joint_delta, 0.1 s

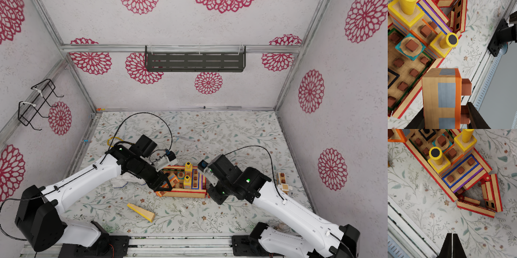R joints 47 60 56 -61 -1 0, 162 -129 173, 30 32 -90, 73 -68 0, 3. L joints -36 83 64 -54 35 7, 185 49 158, -13 -59 -79, -72 -50 49, 43. Camera -130 -65 890, 63 1 -77, 0 -100 -1

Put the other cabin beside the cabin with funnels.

R488510508522485482540 L538556568505568449457
